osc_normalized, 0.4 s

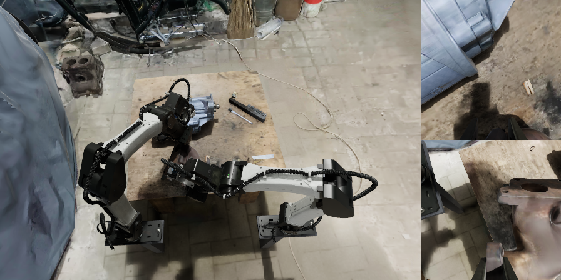R 117 68 149, 26 54 -80, 94 -33 8, 15. L 330 83 115, 23 -26 -94, -48 -87 13, 30. Camera -173 -9 931, 51 -1 -86, -4 -100 -2

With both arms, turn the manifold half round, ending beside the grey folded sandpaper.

[0.048, -0.064, -0.019, -0.029, -0.054, 0.429, 1.00, -0.049, 0.293, -0.023, -0.026, 0.015, 0.429, 1.00]
